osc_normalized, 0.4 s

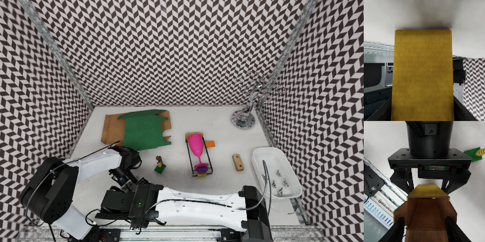R 94 89 167, 27 22 -94, 71 -70 4, 55. L 116 100 87, -60 -62 -50, 70 -72 4, 64. Camera -42 -53 797, 64 0 -77, 0 -100 -1

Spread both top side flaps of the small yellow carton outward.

[0.000, -0.002, 0.001, -0.007, -0.004, -0.002, -0.23, 0.004, -0.005, 0.001, -0.007, -0.003, 0.005, -0.27]
